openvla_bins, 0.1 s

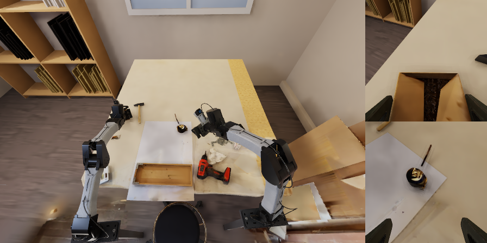R 96 31 896, -48 -1 88, 75 -53 40, 92. L -454 -57 1106, -31 -27 91, 93 -30 23, 91. Camera 860, -2 -62 -78

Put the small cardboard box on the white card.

128 128 128 128 128 128 255 128 128 128 128 128 128 254
